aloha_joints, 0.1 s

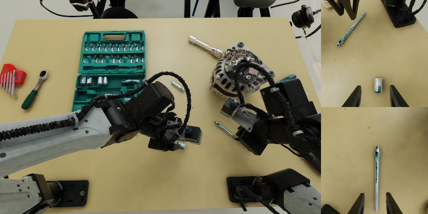R joints 14 56 33 -56 -8 -32, 158 -247 56, 15 18 -97, 73 -68 -1, 31. L joints -56 99 53 -9 34 40, 141 -70 62, -21 -70 -68, -96 29 0, 42. Camera 67 -3 554, 34 -2 -94, -2 -100 1
[-0.982, 1.728, 0.919, -0.161, 0.597, 0.690, 0.45, 0.252, 0.979, 0.580, -0.973, -0.132, -0.561, 0.33]

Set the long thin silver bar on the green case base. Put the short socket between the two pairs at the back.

[-0.984, 1.769, 0.882, -0.104, 0.597, 0.696, 0.43, 0.258, 1.011, 0.522, -0.877, -0.121, -0.540, 0.33]
